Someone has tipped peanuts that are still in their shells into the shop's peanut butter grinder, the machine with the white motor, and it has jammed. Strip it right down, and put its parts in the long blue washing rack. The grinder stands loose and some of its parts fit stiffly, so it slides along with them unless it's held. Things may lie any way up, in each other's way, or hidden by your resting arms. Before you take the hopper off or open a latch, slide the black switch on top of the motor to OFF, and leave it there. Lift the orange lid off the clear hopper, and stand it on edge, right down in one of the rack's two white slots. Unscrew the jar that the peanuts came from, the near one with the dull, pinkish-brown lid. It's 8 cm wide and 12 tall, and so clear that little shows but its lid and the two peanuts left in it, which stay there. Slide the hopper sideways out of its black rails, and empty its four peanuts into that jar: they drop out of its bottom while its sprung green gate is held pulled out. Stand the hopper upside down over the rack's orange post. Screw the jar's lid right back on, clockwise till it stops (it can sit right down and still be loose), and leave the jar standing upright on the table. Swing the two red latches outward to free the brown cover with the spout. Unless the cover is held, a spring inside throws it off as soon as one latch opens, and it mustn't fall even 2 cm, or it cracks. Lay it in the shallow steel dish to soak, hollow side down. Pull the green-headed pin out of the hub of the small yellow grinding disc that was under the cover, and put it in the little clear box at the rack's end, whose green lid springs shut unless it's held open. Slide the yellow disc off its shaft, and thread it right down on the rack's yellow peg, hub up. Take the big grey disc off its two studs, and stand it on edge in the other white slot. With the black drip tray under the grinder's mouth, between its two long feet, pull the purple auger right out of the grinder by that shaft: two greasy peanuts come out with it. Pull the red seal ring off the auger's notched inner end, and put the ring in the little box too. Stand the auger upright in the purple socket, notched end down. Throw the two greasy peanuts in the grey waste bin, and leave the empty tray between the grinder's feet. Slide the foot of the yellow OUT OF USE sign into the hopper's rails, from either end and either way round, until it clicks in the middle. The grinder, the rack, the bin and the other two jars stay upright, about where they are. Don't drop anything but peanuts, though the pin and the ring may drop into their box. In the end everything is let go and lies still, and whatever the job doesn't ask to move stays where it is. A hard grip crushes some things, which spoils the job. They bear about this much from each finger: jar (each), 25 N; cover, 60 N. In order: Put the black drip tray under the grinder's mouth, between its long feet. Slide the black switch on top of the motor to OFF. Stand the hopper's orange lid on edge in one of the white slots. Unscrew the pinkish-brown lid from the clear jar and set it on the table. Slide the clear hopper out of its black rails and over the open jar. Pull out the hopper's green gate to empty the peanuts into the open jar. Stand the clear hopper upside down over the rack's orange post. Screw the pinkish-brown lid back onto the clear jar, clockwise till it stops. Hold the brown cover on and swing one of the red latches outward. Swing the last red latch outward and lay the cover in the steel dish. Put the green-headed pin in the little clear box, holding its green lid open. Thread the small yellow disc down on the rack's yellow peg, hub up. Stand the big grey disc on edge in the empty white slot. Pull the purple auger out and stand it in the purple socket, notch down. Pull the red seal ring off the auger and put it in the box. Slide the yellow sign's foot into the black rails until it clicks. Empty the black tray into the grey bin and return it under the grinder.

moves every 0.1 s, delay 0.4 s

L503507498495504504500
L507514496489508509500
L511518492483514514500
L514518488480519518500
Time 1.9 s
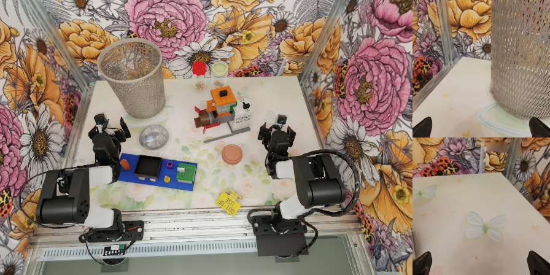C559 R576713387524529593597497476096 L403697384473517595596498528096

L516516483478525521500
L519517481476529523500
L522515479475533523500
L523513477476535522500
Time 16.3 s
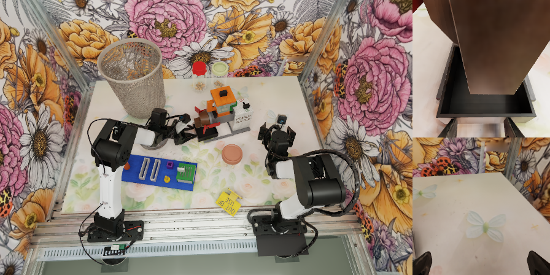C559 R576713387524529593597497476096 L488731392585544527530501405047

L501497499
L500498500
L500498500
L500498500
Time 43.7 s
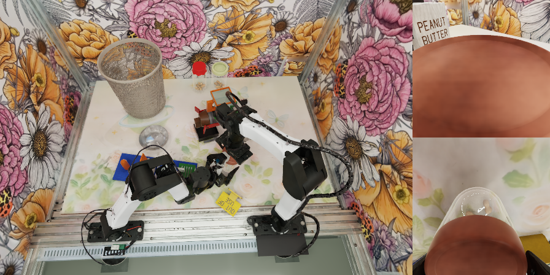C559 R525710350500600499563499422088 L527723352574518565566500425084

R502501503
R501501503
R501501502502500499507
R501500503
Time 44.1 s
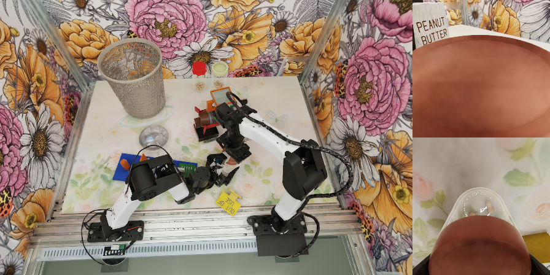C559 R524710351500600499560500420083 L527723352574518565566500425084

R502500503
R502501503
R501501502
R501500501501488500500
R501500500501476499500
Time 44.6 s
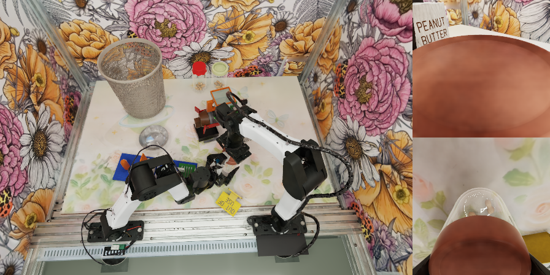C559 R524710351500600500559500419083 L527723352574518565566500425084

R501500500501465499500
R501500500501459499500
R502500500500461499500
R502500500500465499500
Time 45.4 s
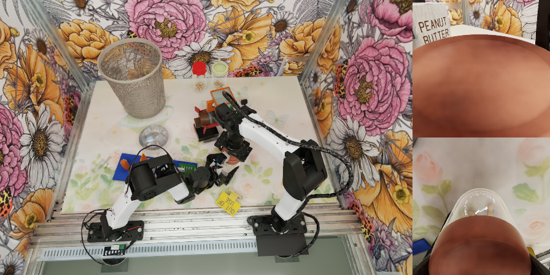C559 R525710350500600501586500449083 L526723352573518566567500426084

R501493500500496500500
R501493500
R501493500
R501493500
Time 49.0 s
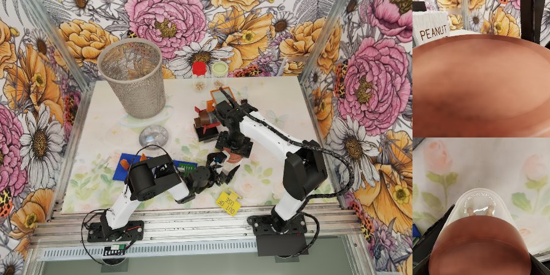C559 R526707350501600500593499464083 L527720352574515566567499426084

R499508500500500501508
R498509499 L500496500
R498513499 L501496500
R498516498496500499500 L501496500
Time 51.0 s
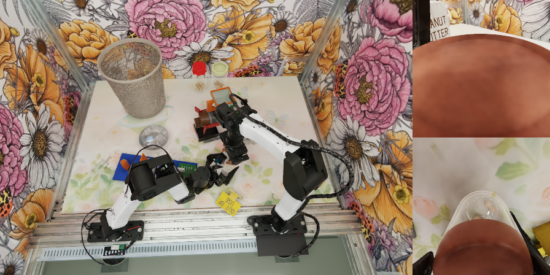C559 R524710353501600502530502405091 L526723352573518566567500426084

R500500497499501500494 L501497500
R500500497499501500494 L501497499
R500500498499500500495 L502497499
R501500498499500500495 L501497499
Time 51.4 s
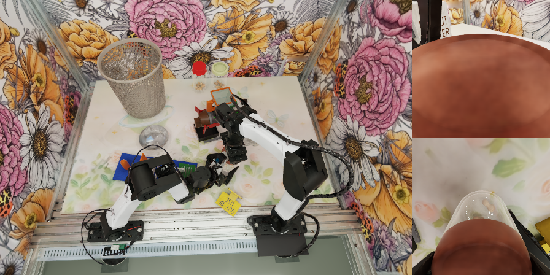C559 R524710353501600502523502403084 L526723352573518566568500426084

R501500498499486500507 L501497499
R500500498499472499500 L501497499
R500500498499456499500 L501497499
R500500498499445499500 L501497499
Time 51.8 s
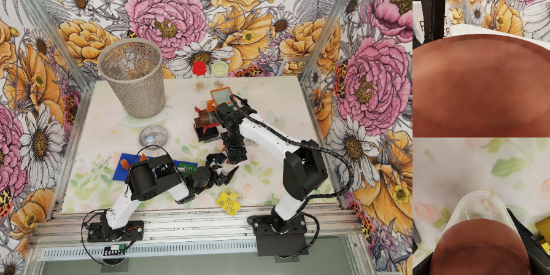C559 R524710353501600502522502402083 L526723352573518566568500426084

R501500498499442499500 L501498500
R500500498499442499500 L501498500
R500499498499450499500 L501498500
R500499498499457499500 L501498500
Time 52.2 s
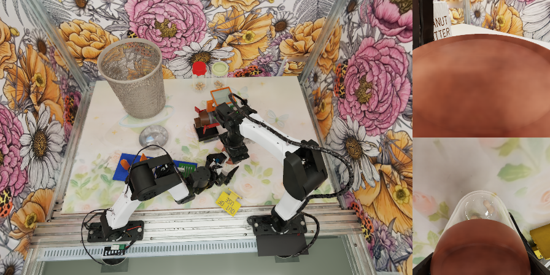C559 R524710352500600502550501413083 L526723352573518566567500426084

R500499497499467499500 L500498500
R501500497499475499500 L501498500
R501496497499484499500 L501498500
R502493498499490499500 L501498500
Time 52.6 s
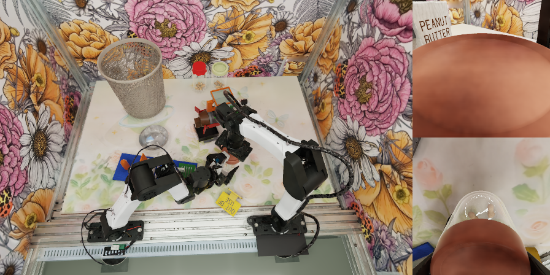C559 R525710351500600502584501446083 L526723352573518566567500426084

R502494498499493499500 L501498500
R502495498499495499500 L500498500
R501495498499496499500 L500498501
R501495498499497499500 L500498500
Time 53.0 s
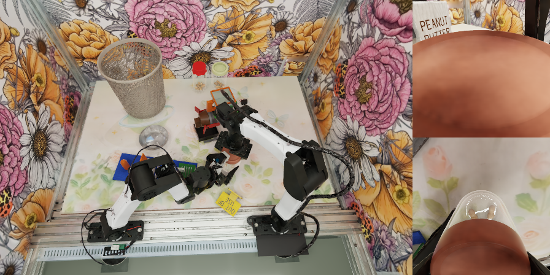C559 R525709351499600502591502459083 L526723352573518566567500426084

R501495498499497499500 L500498500
R501496499 L500498501
R500498500 L500498501
L500498501
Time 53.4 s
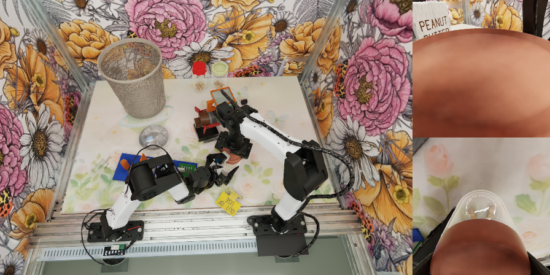C559 R525709351500600501592501462083 L526723352573518566567500426084

L500498501
hold
L500498501
hold
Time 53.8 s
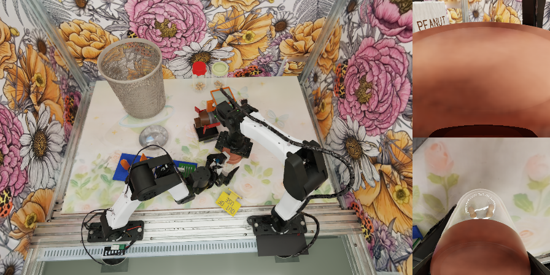C559 R525708351500600501593500463083 L527723352573518566567500425084

hold
L500498501501500499514
L500498501501500499511
L500499501500500499508
L499503500
L499504500
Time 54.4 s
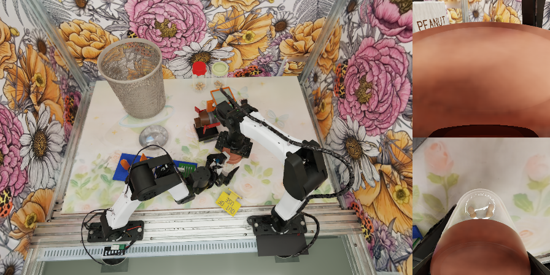C559 R525708351500600501593500464083 L527723352573518566567500425086

L499504500
R501491499500500500500 L494500494
R503482496499500499500 L488495488
R513476496499502499500 L480490482499499502500
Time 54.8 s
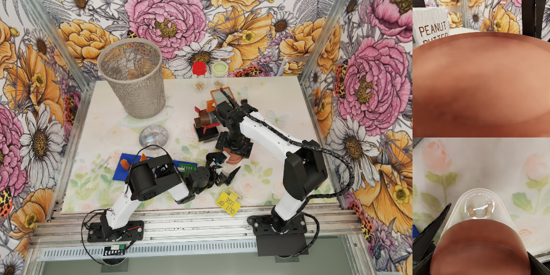C559 R526708350500600500593500464083 L527721352574516566567500425095

R523476496499504500500 L476482480499499502500
R538479494500505500500 L475478478497497502500
R548478495502504501500 L473482478494495503500
R561483497504501501500 L476483480488488504495
R571493496504498500500 L480484482483483504495
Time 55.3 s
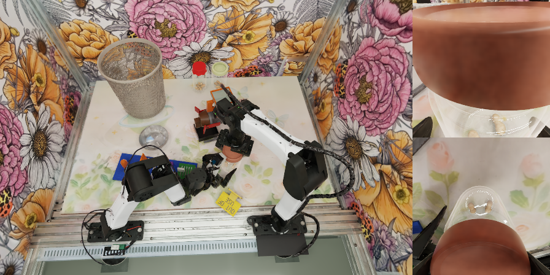C559 R527703350501600499593498462083 L521720349573518567568501426095

R574516500505495499500 L485483491481477504494
R570531504506491499500 L487484502481473504494
R554548510507488499500 L487488522484465507494
R541555517508487499500 L485492535487460511494
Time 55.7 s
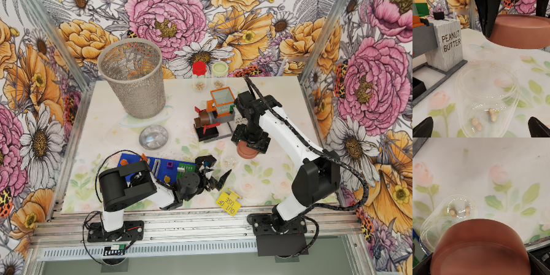C559 R542697351500600501589501455083 L516710343569519569571496430092

R526555520508488499500 L485495546491457514494
R516553522507490499500 L486501551495457518494
R509546520506493499500 L485510555498458521494
R506540515506496499500 L485510557501460522494
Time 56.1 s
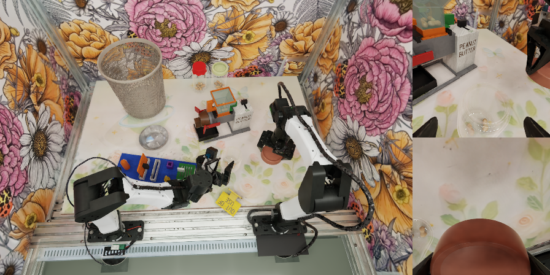C559 R566711349500600499590500456083 L517695346548528583588481455083

R504531512506498499500 L486507553503465520494
R504525508505499500500 L489503549505470518494
R503521506504499500500 L489503542505476515494
R503518504503500500500 L490505538505480514500
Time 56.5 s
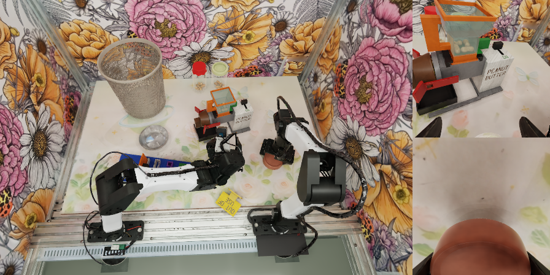C559 R569725351500600499593500462083 L521690362516532593598485489075

R502513502 L490508532504485513500
R502508500501500500500 L491509528503488512500
R502505500 L492510520502491510500
R502504500 L493510515501493509500
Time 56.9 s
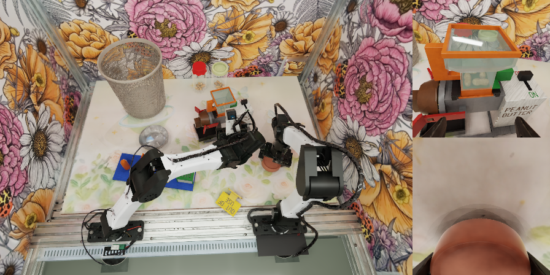C559 R570733352500600500593500463083 L523688381484527595598492519067

R501504500 L494509507500495509500
R502504500 L494509502499497509500
R501504500 L494509499498498509500
R501503500 L495509499498498509500
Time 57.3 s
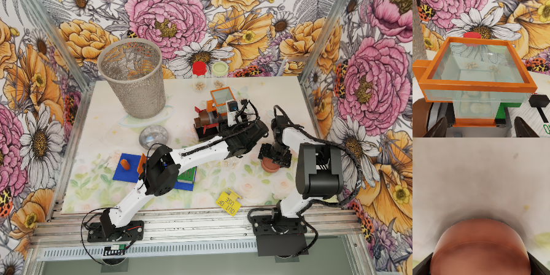C559 R570734352500600500593500463083 L522688389475523594596493527067

L495510499498498508500
L495509499498498508500
L495509499498498507500
L496507499499499505500
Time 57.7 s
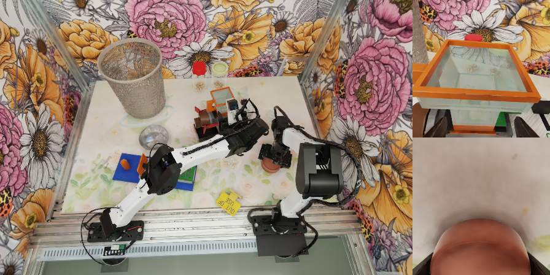C559 R570734352500600500593500463083 L522688391473522594596493529067

L498503499500500503500
hold
hold
L500498500
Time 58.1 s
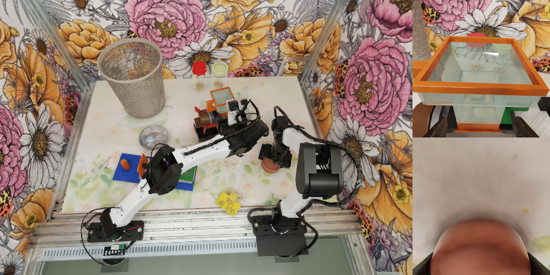C559 R570734352500600500593500463083 L521691390471522593595499530067

L500496500
L500496500
L500494500
L500494500
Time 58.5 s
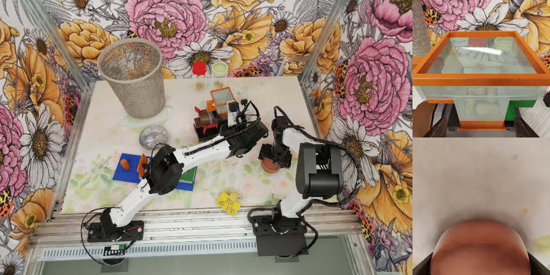C559 R570734352500600500593500463083 L521692390470521593595502530067

L500494500
L499494500
L499495500
R500501500500500500514 L499495499
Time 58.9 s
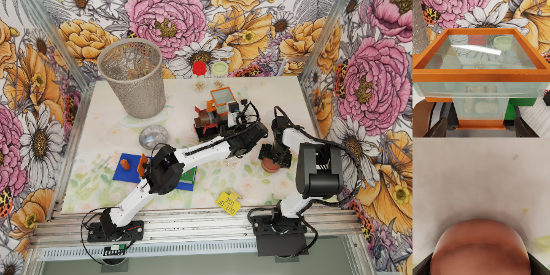C559 R570735352500600500593500463083 L521692390470521593595501530067

R500501500500500500513 L500495500
R500500500500500500508 L500496500
R500498501
R500498500
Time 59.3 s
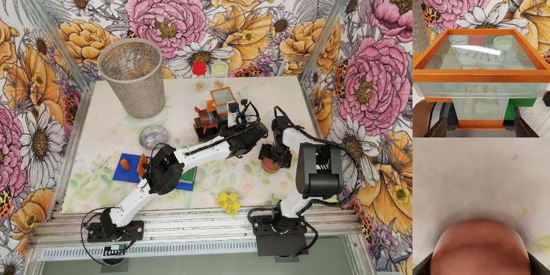C559 R570735352500600501593501463087 L521692390471521593595501530067

R500498500
R500490496498500500500
R499482492497500500500
R498469500501498501500
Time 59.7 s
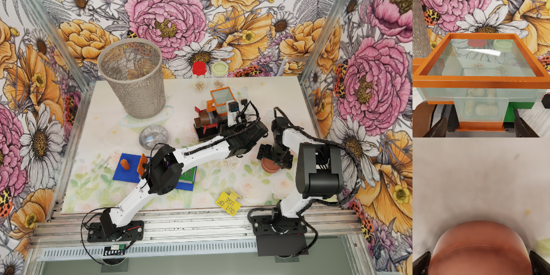C559 R570735352500600501593501463095 L521691390471521593595500530067

R498458511507496502500
R496455529521490503500
R493459540531485504500
R490466546538480503500
R487472551543478502500
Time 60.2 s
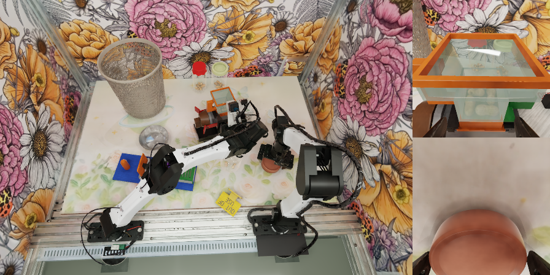C559 R570732351500600499593500464095 L521691390471521593595500530067

R484476552544477501500
R483474555547477501500
R481472556548477499500
R480469556550478498500
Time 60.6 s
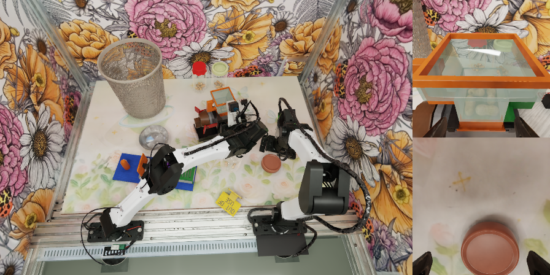C559 R569721361494595530597512481095 L521691390471521593595501530067

R479468552548480497500
R478465550547482496500
R477467546544485495500
R476468541541488494500
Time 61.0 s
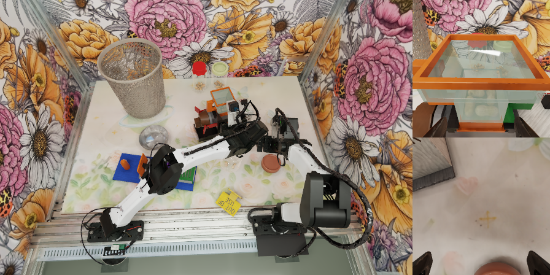C559 R566722370486582556599516502095 L521691390471521593595500530067

R475469536537492496500
R476468533535495497500
R476470528530499500500
R476473524526501503500
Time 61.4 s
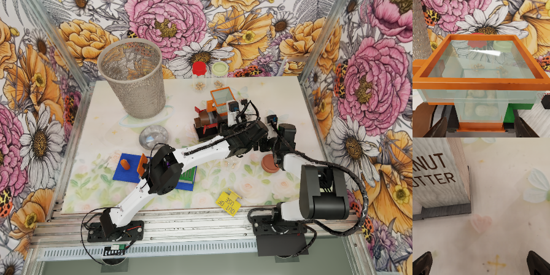C559 R560723381477558578597508522095 L521691390471521593595500530067

R476477520521502506500
R476482517517503508500
R479486513512502507500
R482488512509501506500
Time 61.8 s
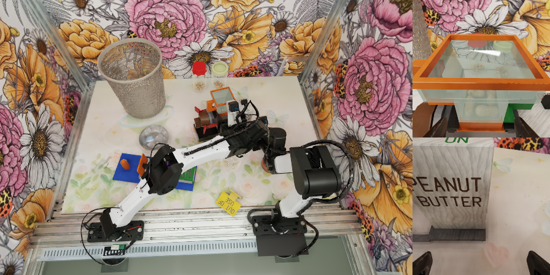C559 R553724387473543586596502529095 L521691390471521593595500530067

R490484511508501505500
R494482511508501505500
R496481509508501504500
R496482508508500503500
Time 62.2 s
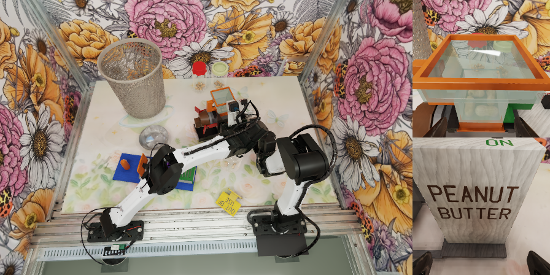C559 R545726390472536589596502529095 L521691390471521593595500530067

R496484508507500503500
R496485508507500503500
R496487506506500503500
R497490504504500502500
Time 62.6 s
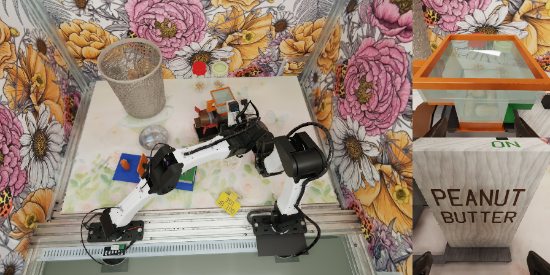C559 R544726391472534590596504529095 L521691390471521593595500530067

R498494502
R500498501
hold
hold
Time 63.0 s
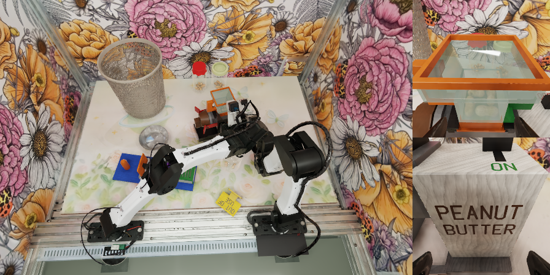C559 R543722393471529591596504529095 L521691390471521593595500530067

hold
hold
R499503505 L500501508
R498504511 L499502516500501499500
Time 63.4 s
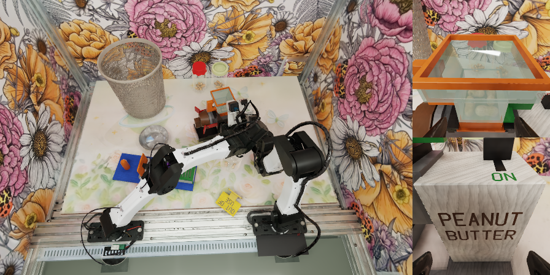C559 R543722393471528592596505529095 L521691390471521593595500530067

R496507517 L497504520
R496511518 L496508520500500500500
R495513517 L498510512
R495513516 L501512504
R495511514 L501512501
R496510512 L500512501
R497508506 L500512501
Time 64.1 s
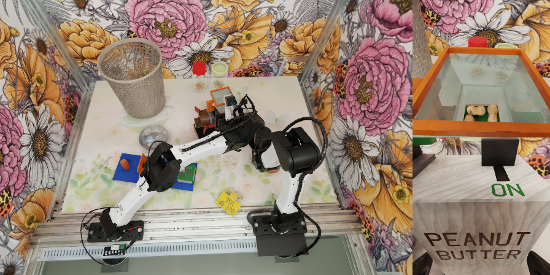C559 R542723399471527592596505529095 L519689396471521593595498530067

R498506502 L500512501
R499504500 L500512501
R499504499 L500512501
R500504500 L500510500
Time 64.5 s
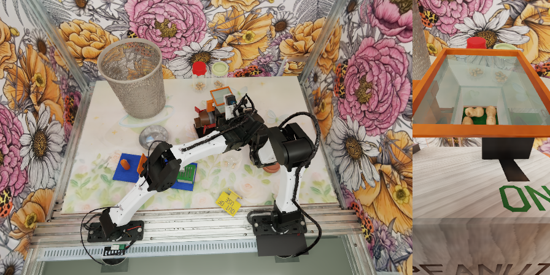C559 R540725404471527592596504529095 L519689396471521593595498530067

R500504500 L500508500
R500504500 L500507500
R500502499 L500506500
L500505500
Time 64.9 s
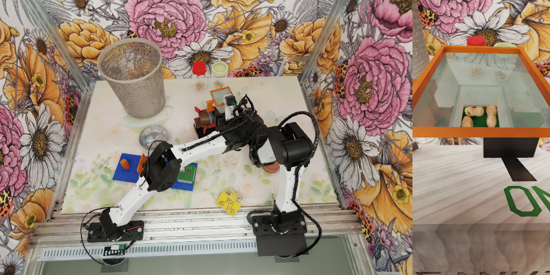C559 R540725404471527592596504529095 L519690397471521593595498530067

L500504500
hold
hold
hold
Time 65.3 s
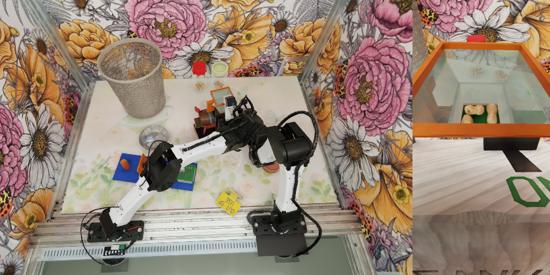C559 R540726404471528592596504529095 L519691397471521593595499530067

hold
R500501500500500499491 L500499499500500501491
R500501500500500499491 L500499499500500501491
R500501500500500499482 L500499499500500500482
R500501500500500499486 L500499499500500500482
R500501500500500499488 L500499499500500500482
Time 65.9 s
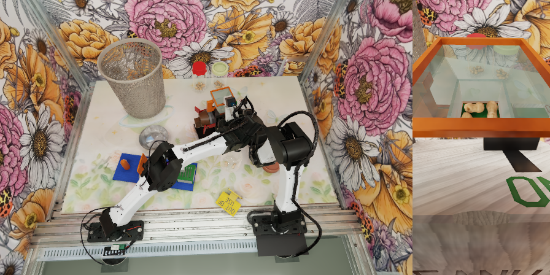C559 R540726404471528592596505529093 L519692397471521593595499530065

R500501500500500499491 L500499500500500500482
R500501500500500500491 L500499500500500500491
L500499499500500500491
L499499506500500500491
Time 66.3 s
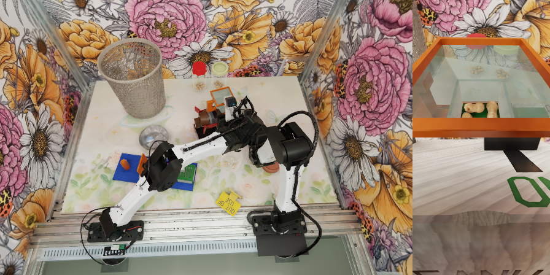C559 R540726404471528592596504529085 L519692397471521593595500530050

L498498513
L496498519
L495498525
L493498531
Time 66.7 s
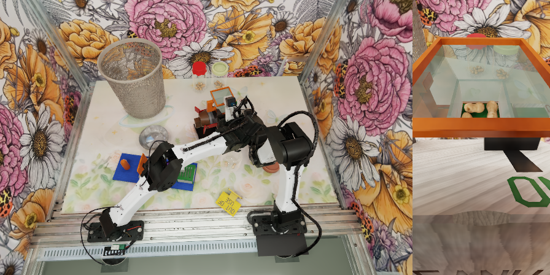C559 R540726404471528592596504529085 L519692397471521593595500530050

L491498536
R500501498 L489498540
R499501497 L486499543
R498501496 L483499546
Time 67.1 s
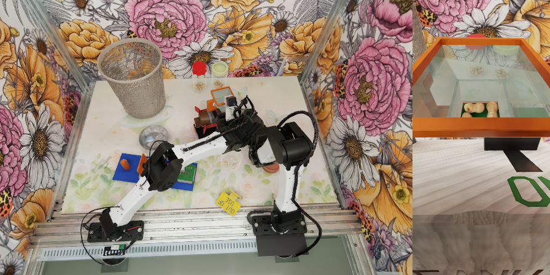C559 R540726404472528592596504528085 L519692397471521593596502529050

R497502495499497498490 L480500548500499497490
R497503494499497498490 L479501545500498497490
R496503493499496498490 L479501542501498497490
R496505492499495499490 L479502539501498497490
